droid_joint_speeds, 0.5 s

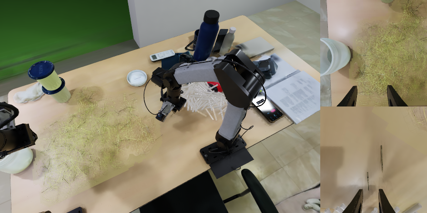R joints 25 99 58 -51 0 -96, 254 -233 24, -3 -1 -100, 86 51 -3, 25. L joints -11 69 68 -65 -4 -10, 265 308 202, 41 -1 -91, -1 -100 1, 46. Camera -107 -8 742, 48 -21 -85, -42 -91 -1

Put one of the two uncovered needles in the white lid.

[0.00, 0.00, 0.00, 0.00, 0.00, 0.01, 0.72, 0.00, 0.00, 0.00, 0.00, 0.00, 0.00, 0.50]
